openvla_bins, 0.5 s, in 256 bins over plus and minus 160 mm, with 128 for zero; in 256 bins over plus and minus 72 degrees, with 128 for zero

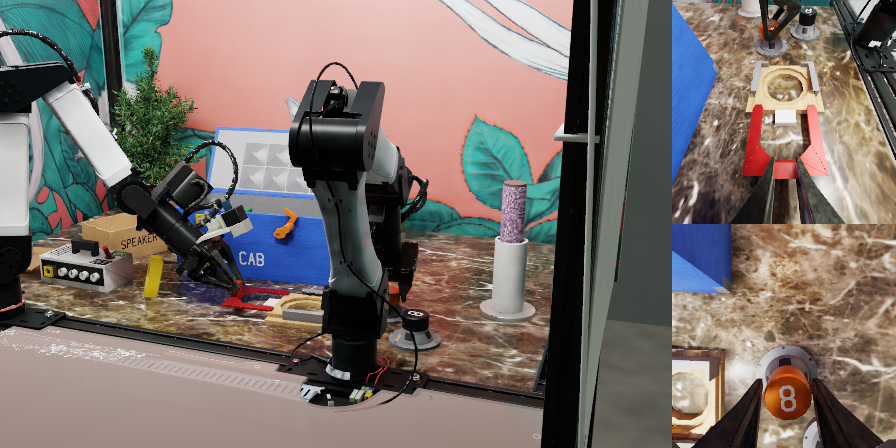R 85 115 1343, 10 77 64, 97 7 -24, 50. L -172 103 1386, 75 66 -5, -30 26 -92, 22. Camera 518, 0 -96 -27

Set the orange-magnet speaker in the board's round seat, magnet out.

128 118 126 128 128 128 0 128 128 128 128 128 128 0
